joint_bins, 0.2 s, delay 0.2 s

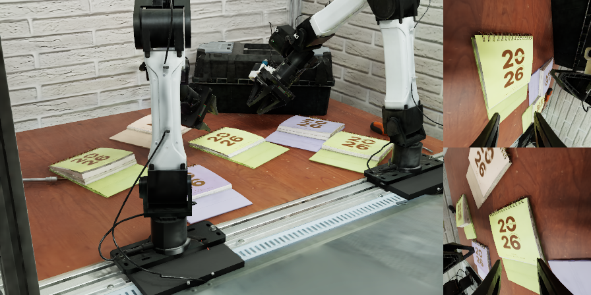R joints 7 102 64 -28 -37 22, 376 -155 89, 24 64 -73, -2 -75 -66, 43. L joints -29 100 58 -7 31 -58, 332 18 97, 22 -72 -65, 20 -62 76, 40. Camera -753 683 563, 77 -50 -39, -54 -84 1

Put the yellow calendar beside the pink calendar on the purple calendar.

128 128 130 126 128 128 119 128 127 129 127 128 128 106
